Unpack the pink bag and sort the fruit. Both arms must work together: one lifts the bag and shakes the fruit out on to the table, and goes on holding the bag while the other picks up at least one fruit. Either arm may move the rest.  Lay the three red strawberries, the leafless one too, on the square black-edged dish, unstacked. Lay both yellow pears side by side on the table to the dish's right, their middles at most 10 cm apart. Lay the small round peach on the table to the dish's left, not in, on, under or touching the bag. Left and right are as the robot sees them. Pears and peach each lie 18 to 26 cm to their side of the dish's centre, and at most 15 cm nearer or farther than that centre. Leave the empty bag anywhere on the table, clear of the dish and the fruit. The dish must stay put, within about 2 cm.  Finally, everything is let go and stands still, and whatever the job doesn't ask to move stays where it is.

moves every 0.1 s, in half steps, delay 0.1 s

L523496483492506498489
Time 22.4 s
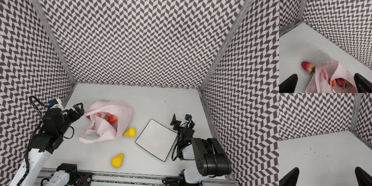C549 R576689367519510598598509480093 L415654357500537593583448521093

L546490465484512499489
L581478439474520498475
L598460420470522496481
L611470411462522498474
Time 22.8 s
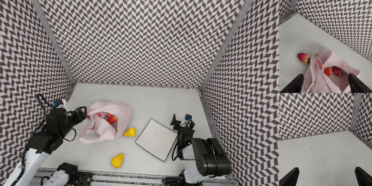C549 R576689367519510598598509480093 L429651350514545588585448513064

L611496413454518505483
L612528435455510515486
L610546458461504520495
L599550480473500524500
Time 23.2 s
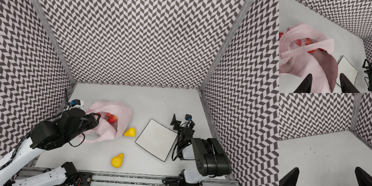C549 R576689367519510598598509480093 L455651338529564571588453506043

L592540495483498521500
L578524503493498514500
L570508506497500510500
L540496506
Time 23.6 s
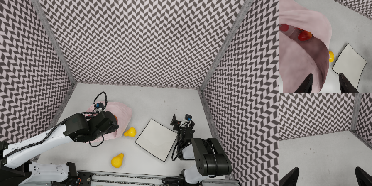C549 R576689367519510598598509480093 L471660337524575562594465506043

L516490507
L496488506504494502500
L492484506506496500500
L492484504506496502500
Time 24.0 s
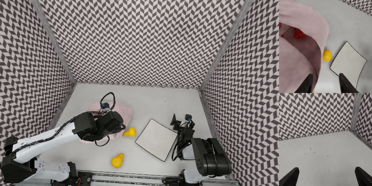C549 R576689367519510598598509480093 L474661337523575562594466506043

L494488504
L494490502
L496498500
L496502498
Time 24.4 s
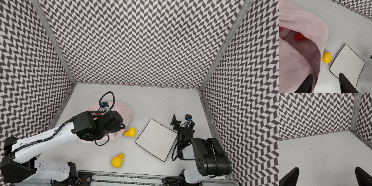C549 R576689367519510598598509480093 L473659338522573564594466507043

hold
hold
hold
hold
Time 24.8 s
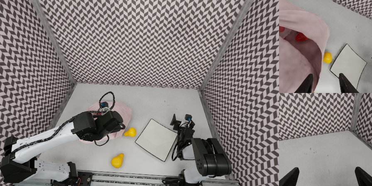C549 R576689367519510598598509480093 L473659338522574564594466507043

L507520512498508498500
L513540523498518498500
L522562533498518498500
L528570538498514500500
L538562532500512496500
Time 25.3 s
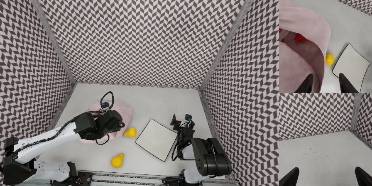C549 R576689367519510598598509480093 L473666341523575563595468504043

L540560528502510496500
L529560518500510496500
L521554513500508496500
L513544511500506496500
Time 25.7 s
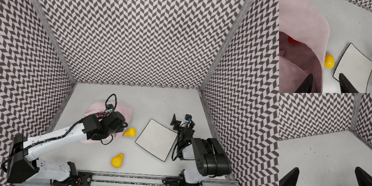C549 R576689367519510598598509480093 L477674344524574562594467502043

L508536508500506496500
L506528506
L504520504
L506514504498504498460
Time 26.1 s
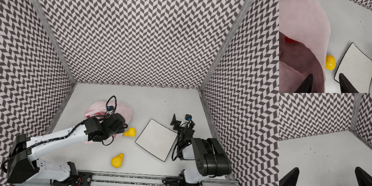C549 R576689367519510598598509480093 L477677345526573563594466501043

L504514502498504498460
L502514502498504500480
L502516502
L502514500
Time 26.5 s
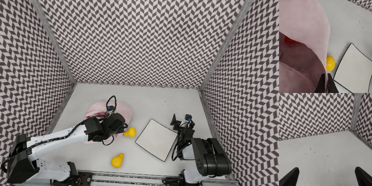C549 R576689367519510598598509480093 L477677345526573563594466500003

L502514498
L500512496
L498512496
L498512496
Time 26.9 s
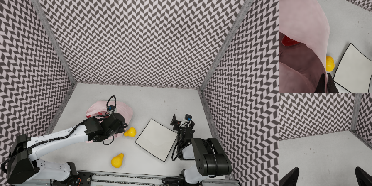C549 R576689367519510598598509480093 L478677346527572563594465499003

L498512496
L498512494
L496512494
L496510496
L496510496
R479486491482490497500 L490496495496500494498
R459474482463480492500 L484480495497500486498
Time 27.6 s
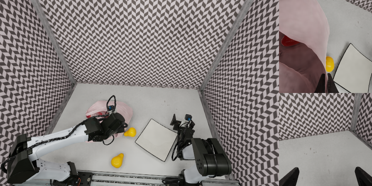C549 R576690366519512597598509480093 L478677346528572563594465499003

R443456477449472489500 L469454492498500472498
R432474476433466486500 L459434488500500460498
R430524468411462483500 L445422487501502448498
R429552456399462482500 L437416488505502442498
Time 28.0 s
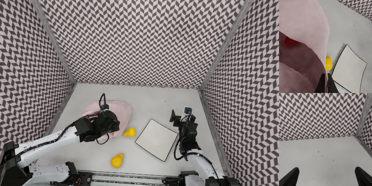C549 R567672365506524597600501493093 L470671345538568563587450501003

R431542446399460482500 L498426492505504452498
R432524440407462481500 L564436496506508464498
R436516436411462481500 L502440494507508478498
R438514431413462481500 L400434496507504482498
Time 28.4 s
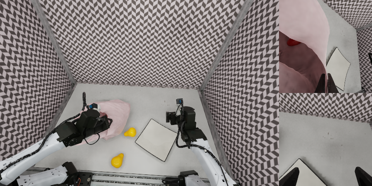C549 R556670362493560580599494513093 L469667344548562562579439501003

R440506429413462483500 L450422497507510482498
R442496427417462483500 L565430488507528490498
R441490423419462483500 L547446487504550504498
R443486417419464483500 L419450513505542510498
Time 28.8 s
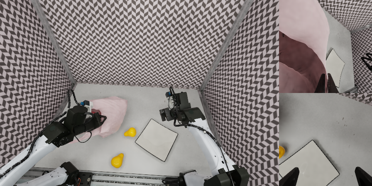C549 R545665359486584552594494534093 L466660345556560557575434495003

R466496426437474488500 L462436508505534546498
R490508434455486491500 L621424471503554584498
R508518439470494494500 L730452451503572614498
R506510458482496497500 L665524480506542636498
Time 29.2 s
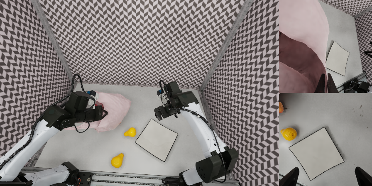C549 R540664353486594531590498544093 L480647343554574541584454471003

R502504474488498499500 L491548521512504609498
R501502480492498498500 L380498537516494567498
R501500484494498500500 L437454512518490531498
R500498492 L559444475517494513498
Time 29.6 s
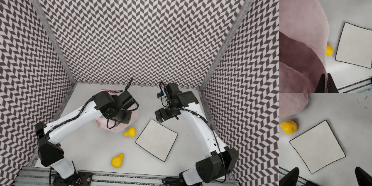C549 R541665350487596526589500545093 L479658348516591539596496471003

R500496496 L521460481514502501498
R500494500 L403490514510498497498
R500494502 L323480518512488461498
R500496502 L363420494527492410498
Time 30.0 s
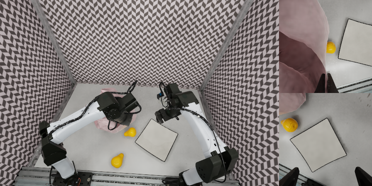C549 R541665349486596525589500546093 L472662346513592537596498473003

L404422464541504373498
L410454467544512359498
L485462487536512398498
L587434485536522438498
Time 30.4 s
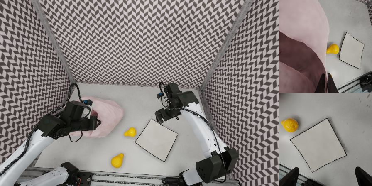C549 R541665349486596525589500546093 L445664338550567555584447487003

L555410513534536466498
L421430551523514477498
L477434547514494505498
L556432497517518513498
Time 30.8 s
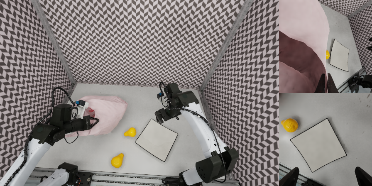C549 R541665349486596525589500546093 L446659343560558556577439480003

L717428449512536529498
L606444504506496542498
L541442544509482554498
L468464566510468539498
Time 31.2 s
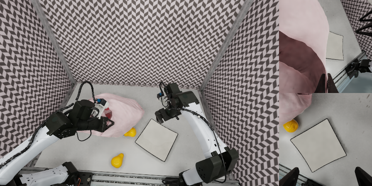C549 R541664349486596526589500546093 L474653338560570539580454461003

L450474537511474525498
L462470508513486509498
L478464505512492503498
L488458507514494499498
